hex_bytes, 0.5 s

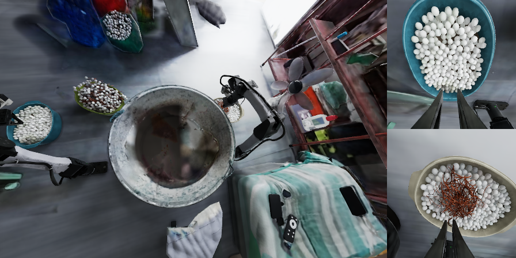R 368 710 385, -3 100 2, 93 2 36, 7. L -781 706 181, -1 100 0, 98 1 20, 23. Camera 850, 18 95 26, 98 -19 0

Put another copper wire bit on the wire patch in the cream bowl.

7F980B8AB80A7F4821F31800800800800800800C0D
